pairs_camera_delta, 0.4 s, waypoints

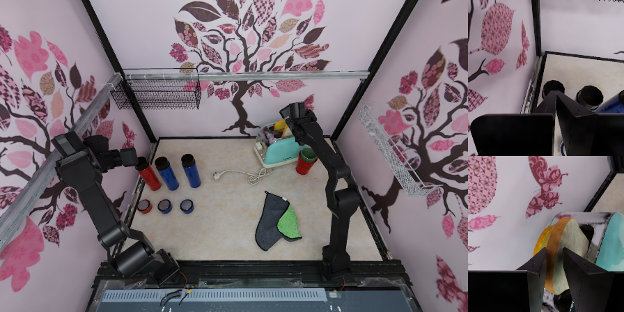R 286 -155 902, 20 -29 94, 55 82 14, 15. L -427 0 692, -11 -21 97, 99 -14 8, 0. Camera 881, -1 -63 -77

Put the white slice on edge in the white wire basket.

R: position x=+4 y=+11 z=-3 rotation rx=+0.5 ry=-0.8 rz=+3.4 grip=+15 | L: position x=+0 y=+0 z=+0 rotation rx=+0.0 ry=-0.1 rz=+0.0
